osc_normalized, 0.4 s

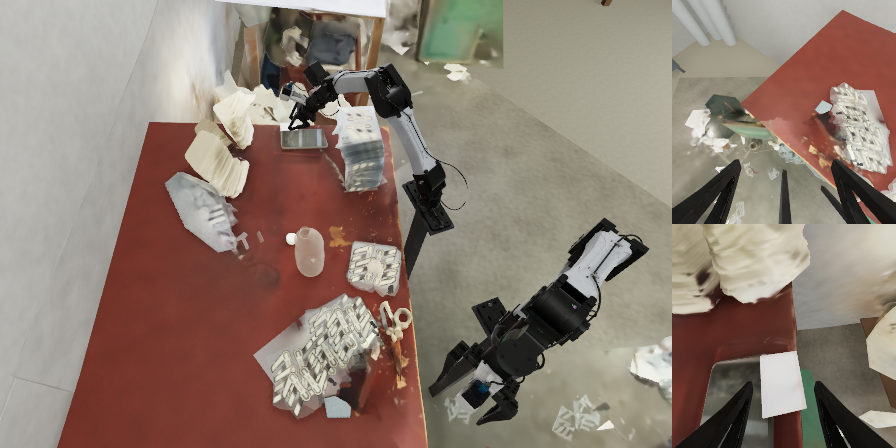R 320 -694 55, 75 -12 -65, -32 -93 -21, 66. L 279 333 278, 65 24 -72, 34 -94 -1, 94. Camera 535 353 1079, -18 -49 -85, -94 35 0

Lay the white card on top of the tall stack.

[0.015, 0.032, -0.035, -0.003, 0.006, -0.007, -0.40, 0.000, 0.000, 0.000, 0.000, 0.000, 0.000, -1.00]
